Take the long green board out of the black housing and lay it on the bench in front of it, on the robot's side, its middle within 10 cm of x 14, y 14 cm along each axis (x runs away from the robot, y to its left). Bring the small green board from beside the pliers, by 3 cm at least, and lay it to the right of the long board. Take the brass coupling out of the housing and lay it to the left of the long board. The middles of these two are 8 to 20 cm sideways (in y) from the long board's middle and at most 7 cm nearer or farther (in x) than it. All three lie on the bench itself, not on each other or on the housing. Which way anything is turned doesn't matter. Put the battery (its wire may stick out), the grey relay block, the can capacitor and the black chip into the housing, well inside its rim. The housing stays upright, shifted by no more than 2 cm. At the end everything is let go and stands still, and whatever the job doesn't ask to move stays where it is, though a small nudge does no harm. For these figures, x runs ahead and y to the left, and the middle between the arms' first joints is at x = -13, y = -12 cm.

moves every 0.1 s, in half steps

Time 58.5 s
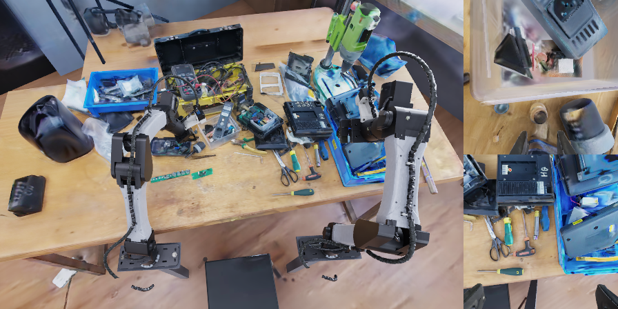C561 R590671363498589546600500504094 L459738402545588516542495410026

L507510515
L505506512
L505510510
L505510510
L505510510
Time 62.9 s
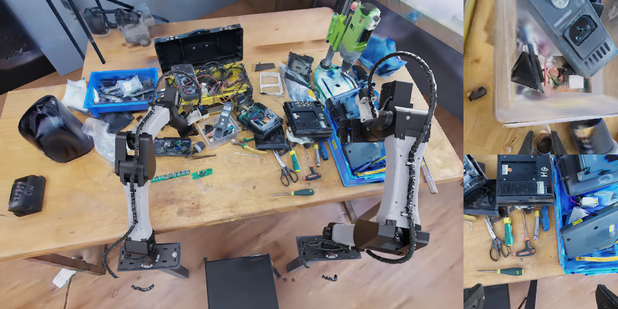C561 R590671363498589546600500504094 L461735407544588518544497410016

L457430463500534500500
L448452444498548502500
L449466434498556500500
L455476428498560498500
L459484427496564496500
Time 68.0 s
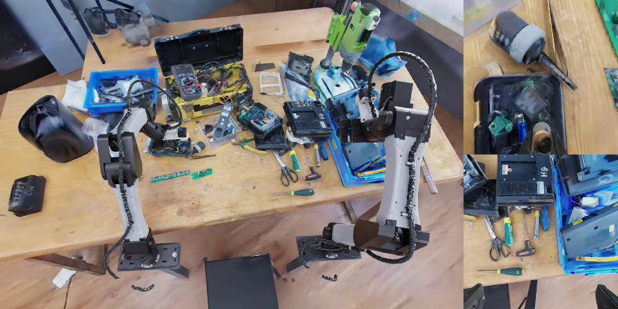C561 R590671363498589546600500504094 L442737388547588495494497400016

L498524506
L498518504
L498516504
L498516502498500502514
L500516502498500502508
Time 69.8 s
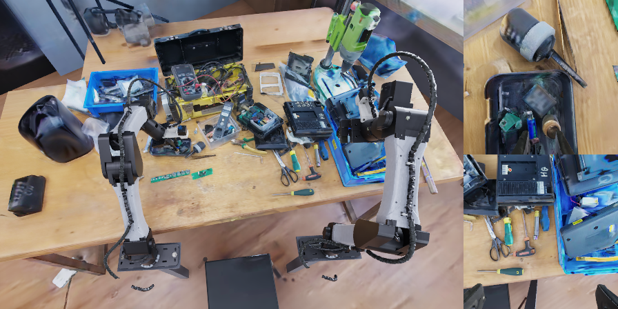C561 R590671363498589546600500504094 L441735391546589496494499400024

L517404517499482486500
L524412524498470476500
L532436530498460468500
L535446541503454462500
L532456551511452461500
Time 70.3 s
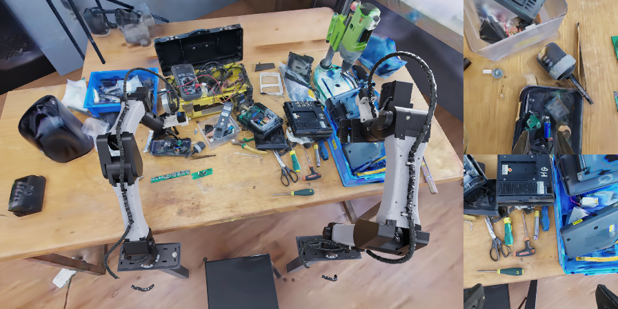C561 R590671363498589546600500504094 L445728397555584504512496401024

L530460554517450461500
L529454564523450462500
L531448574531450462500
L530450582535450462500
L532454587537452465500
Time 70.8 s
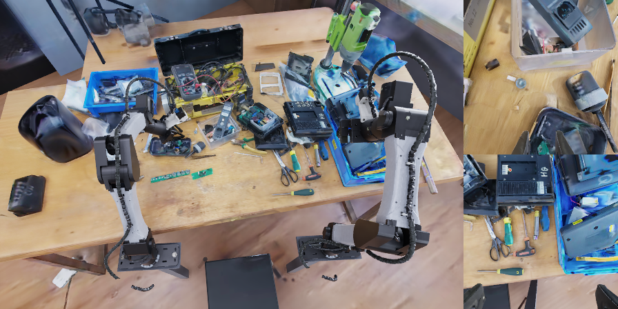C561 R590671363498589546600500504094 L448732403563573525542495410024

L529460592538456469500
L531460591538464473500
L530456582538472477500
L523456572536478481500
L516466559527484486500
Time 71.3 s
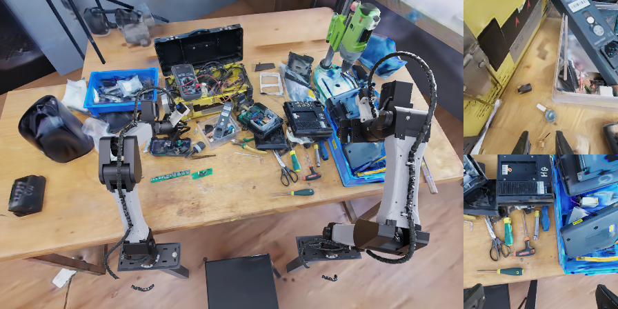C561 R590671363498589546600500504094 L452733414564561547560500420024

L511478547521490490500
L509490537517492493500
L510500531512494497500
L510500527512496497500
L510500525510498499500
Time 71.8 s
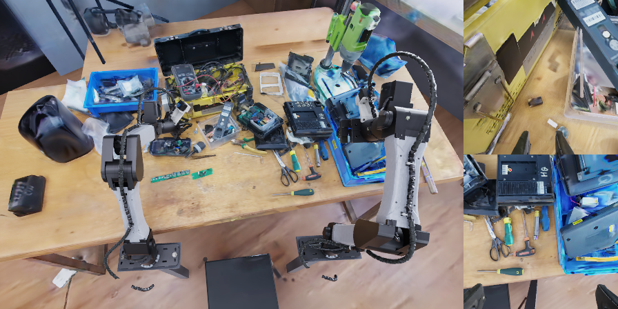C561 R590671363498589546600500504094 L454734418564557552563501422024

L508498525510498499500
L504494522510498499500
L504484522512498499500
L504478520514498499500
L504476520514498499500
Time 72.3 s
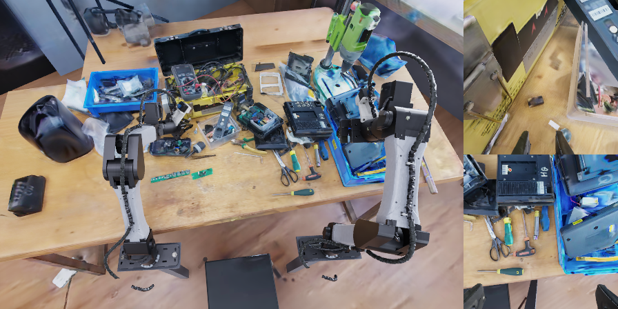C561 R590671363498589546600500504094 L454736419563557552564500423024

L505478518512500501500
L505480516512500501500
L503482514510500501500
L501484512508500501500
L499488508
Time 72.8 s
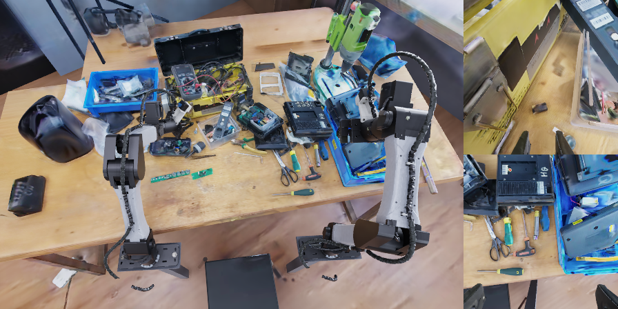C561 R590671363498589546600500504094 L455734420563555555564503423024

L500490506
L500492504
L500494502
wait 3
L508510507
L517522513
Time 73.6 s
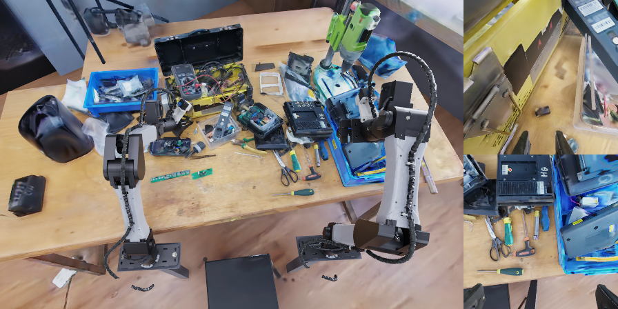C561 R590671363498589546600500504094 L455733422563554556564505423024

L523534520
L525548518
L515544511
L509534509
L507526513
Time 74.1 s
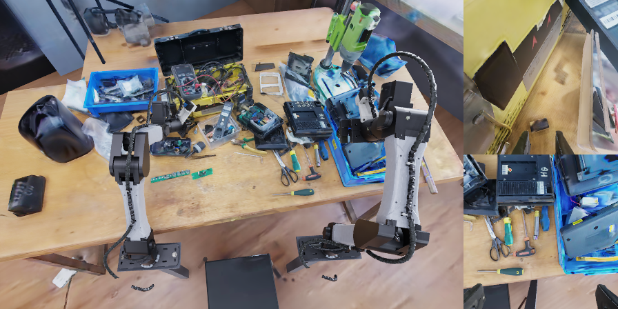C561 R590671363498589546600500504094 L459738424563554555563504423024

L505518512
L507524509
L508528505
L508528507
L508530507
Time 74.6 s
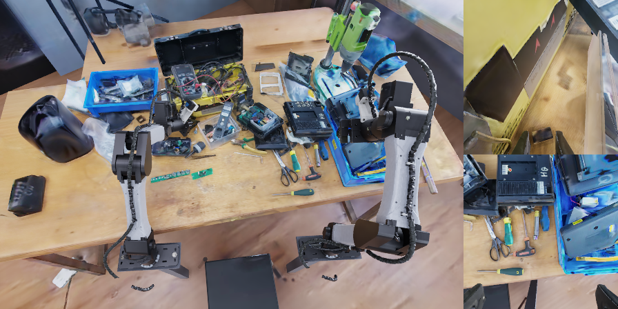C561 R590671363498589546600500504094 L460740426563554556563505423024

L508530507
L508528507
L506524504
L502518502
L500516500
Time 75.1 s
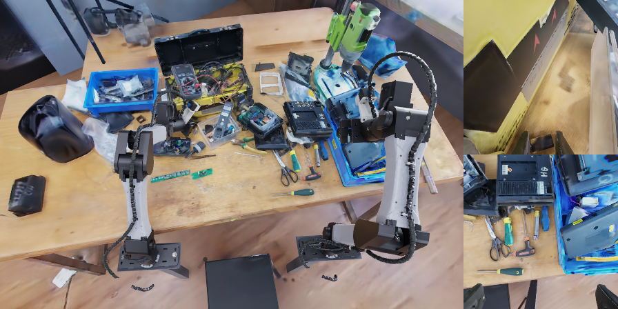C561 R590671363498589546600500504094 L462742427563554556564505423024

L500516500
L500516498
L500516498
L500514498
L500512498
L500506498
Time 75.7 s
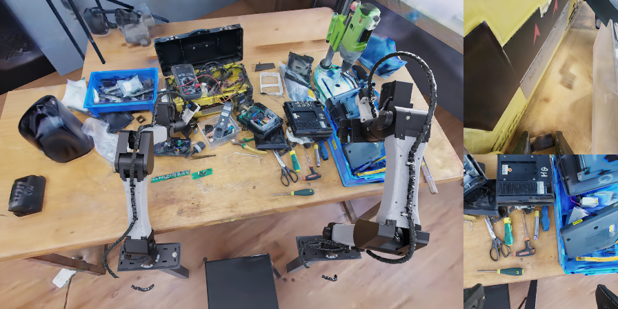C561 R590671363498589546600500504094 L461744427563554555564504423024

hold
hold
hold
L500500500500500500495
L500500500500500500495
L500500500500500500490
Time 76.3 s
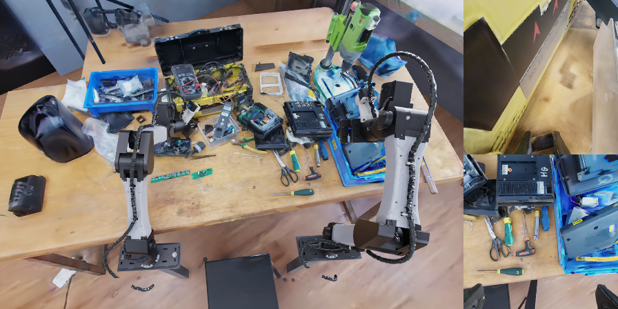C561 R590671363498589546600500504094 L461744427563555555564504423019

L500500500500500500490
L500500500500500500491
L500500500500500500495
L500500500500500500495
L500500500500500500495
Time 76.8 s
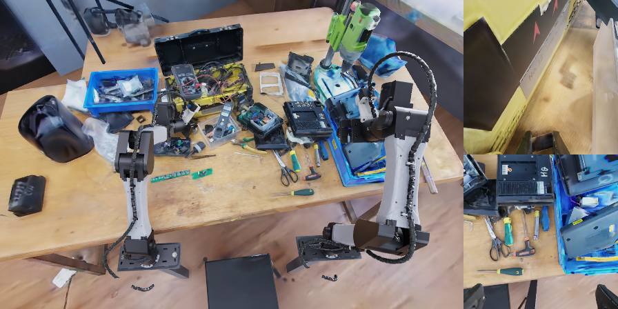C561 R590671363498589546600500504094 L462744427563555555564504423019

L500500500500500500505
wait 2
L502490498
L502478498
L504464496
L504450494
L503418490500498500500
L499388488500496502500
L476390472495486508500
L453408454491478515500
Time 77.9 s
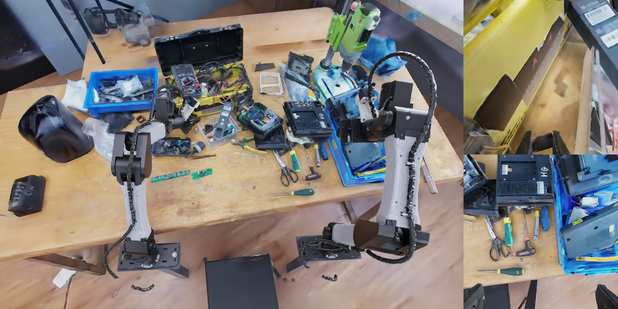C561 R590671363498589546600500504094 L461733425560557556566504425019

L452446450487476515500
L440482437477470518500
L433502433470464522500
L421504424466460526500
L417490424468456526500
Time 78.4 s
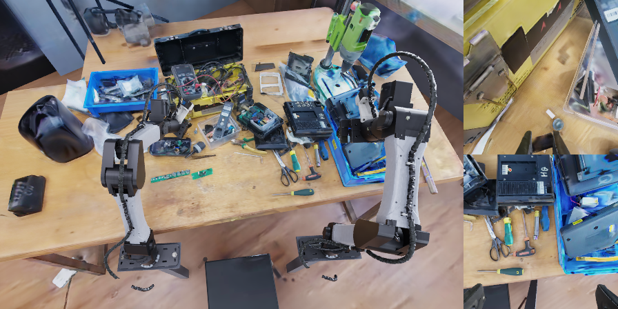C561 R590671363498589546600500504094 L452731415542571556578504437019

L415482425468456524500
L414486421466454524500
L412494417462454521500
L411500409460454519500
L430500423469464514500
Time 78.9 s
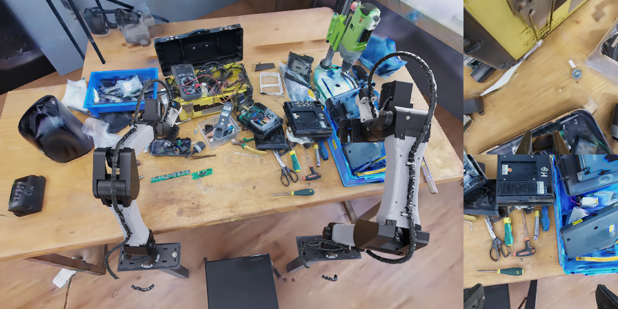C561 R590671363498589546600500504094 L439729404519585550590505457019

L433500425475474510500
L441498427481480509500
L443494432483484507500
L450490440488486505500
L460486449492490503500
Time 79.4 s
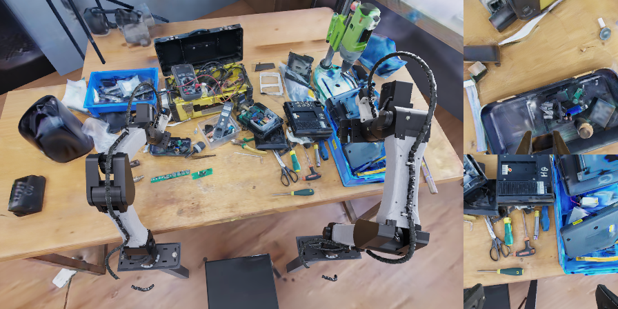C561 R590671363498589546600500504094 L429731395510590543594505467019

L471488458494494504500
L479496464496496502500
L484500471
L484504473
L485500481
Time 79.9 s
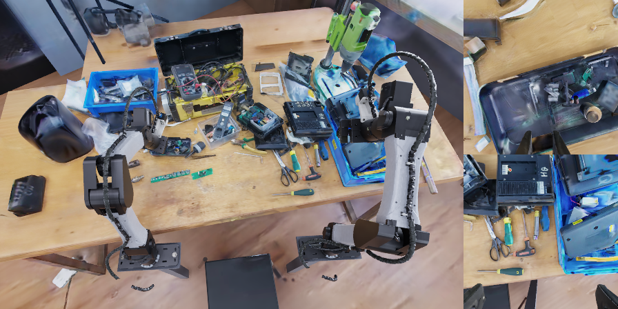C561 R590671363498589546600500504094 L427734390509592539595504469019

L485496485
L487496487
L489494487
L491488489
L493484491
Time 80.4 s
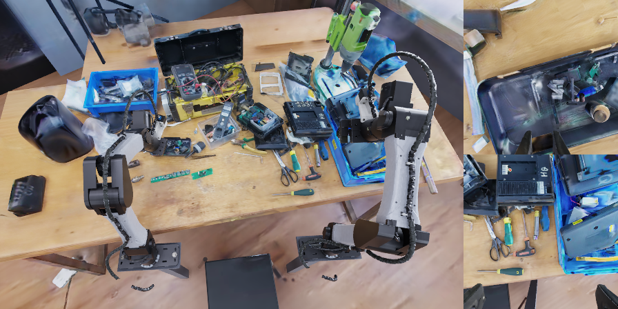C561 R590671363498589546600500504094 L426735390509591540595504470019

L493484491
L493484489
L493484489
L495486490
L496490494
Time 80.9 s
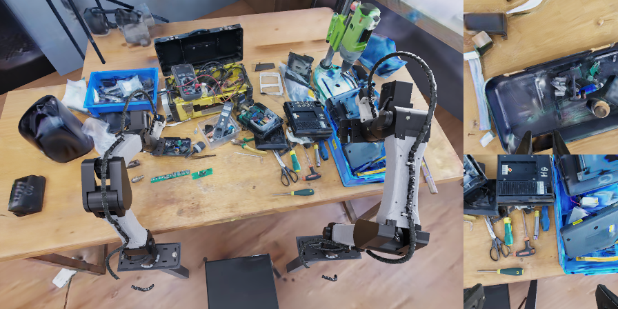C561 R590671363498589546600500504094 L425733389508591542595505470019

L500498494
L500504494
L502506494
L500504494
L502504496
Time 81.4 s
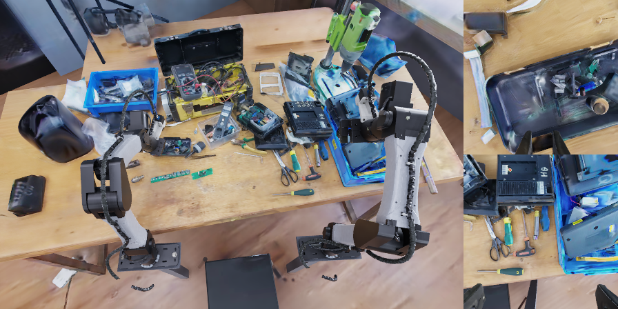C561 R590671363498589546600500504094 L425733389508591541595505469019

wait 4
L502514502
L504522504
L504524504
L505526510
L505530512
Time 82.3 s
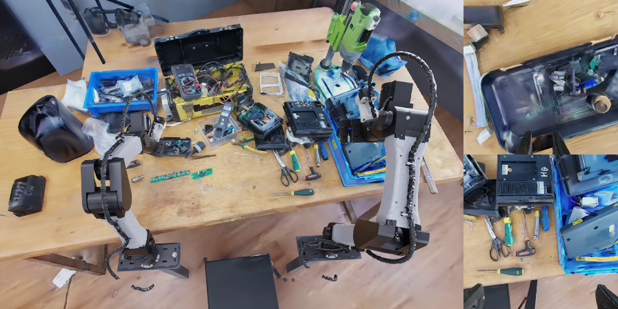C561 R590671363498589546600500504094 L425735388508591541595505469019

L505532514
L503530510
L505530510
L505530510
L505534512
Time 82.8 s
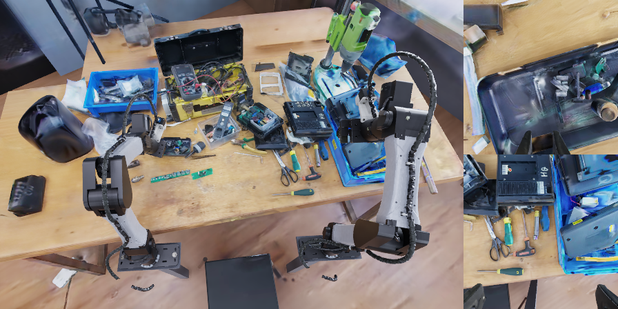C561 R590671363498589546600500504094 L425738389508591542595505469019

L505530508
L506524506
L506518506
L506518506
L506518506498500500514
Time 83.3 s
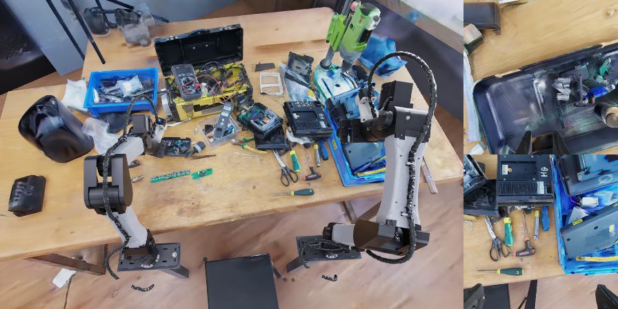C561 R590671363498589546600500504094 L425739389508591541595505469021

L506516504498498500509
L504510502
L500502504
L498498504
hold
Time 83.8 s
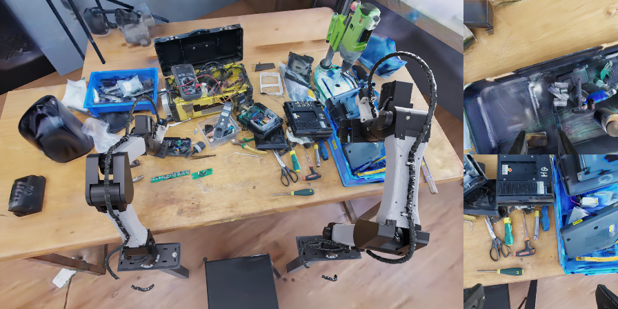C561 R590671363498589546600500504094 L426741390509591541595504470028

hold
hold
hold
hold
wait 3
L498484500
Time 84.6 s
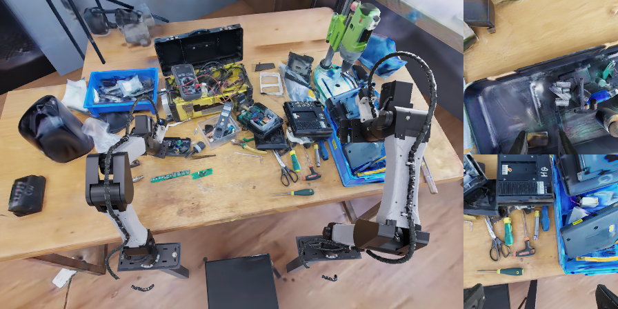C561 R590671363498589546600500504094 L426741390508591541595505470028

L496470500
L494438502
L494408504500496500500
L491392515502482500515
L490386523504466498515
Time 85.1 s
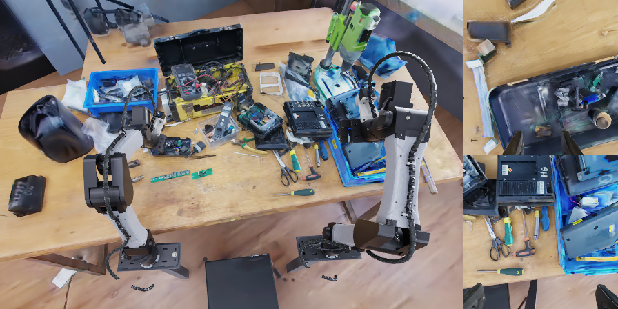C561 R590671363498589546600500504094 L425731393506591541596505474038

L486412523502454496509
L489440519498448496500
L487466515496446496500
L485484519496444496500
L483502519494442496500
